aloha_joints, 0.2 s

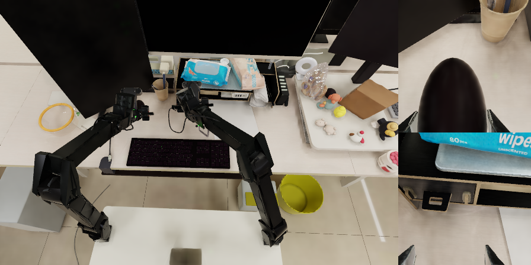R joints 36 127 105 -21 26 22, 522 -7 197, 78 5 -63, 5 -100 -1, 57. L joints -12 96 67 -13 -10 -10, 463 226 210, 73 1 -68, 1 -100 -1, 58. Camera -89 -45 980, 50 1 -86, 2 -100 0
[-0.216, 1.671, 1.170, -0.230, -0.182, -0.166, 0.64, 0.631, 2.216, 1.835, -0.364, 0.457, 0.382, 0.64]

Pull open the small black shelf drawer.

[-0.189, 1.623, 1.161, -0.292, -0.141, -0.138, 0.39, 0.644, 2.306, 1.983, -0.465, 0.500, 0.425, 0.63]
